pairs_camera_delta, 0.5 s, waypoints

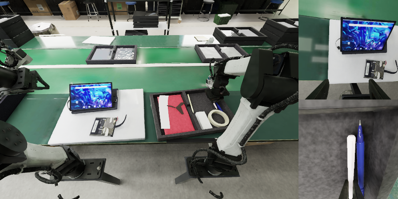R 381 11 698, 21 60 77, 97 -20 -11, 7. L -422 -44 448, 10 21 97, 98 -17 -6, 60. Camera 588, 0 -62 -78

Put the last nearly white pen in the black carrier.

R: position x=+1 y=+2 z=+3 rotation rx=+0.1 ry=-0.1 rz=+0.1 grip=-7 | L: position x=+0 y=+0 z=+0 grip=+1
